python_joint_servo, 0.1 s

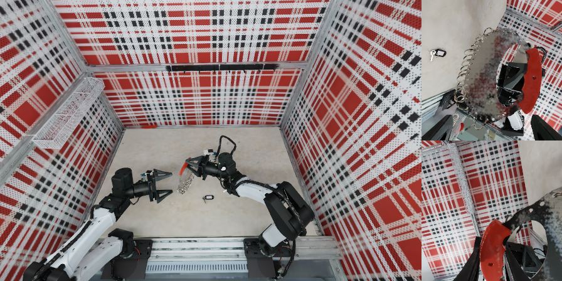R joints 36 89 43 42 -36 101, 293 37 236, 30 95 -6, -24 2 -97, 28. L joints -12 48 26 -3 54 -93, 216 118 203, 34 -91 -25, 47 -7 88, 88. Camera -121 -71 894, 64 1 -77, 0 -100 -2
right.servo_j([0.637, 1.549, 0.753, 0.730, -0.625, 1.760])
right.gripper.move(0.028)
left.servo_j([-0.216, 0.844, 0.446, -0.047, 0.942, -1.622])
left.gripper.move(0.088)

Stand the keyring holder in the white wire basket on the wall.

right.servo_j([0.632, 1.531, 0.758, 0.813, -0.630, 1.760])
right.gripper.move(0.009)
left.gripper.move(0.089)
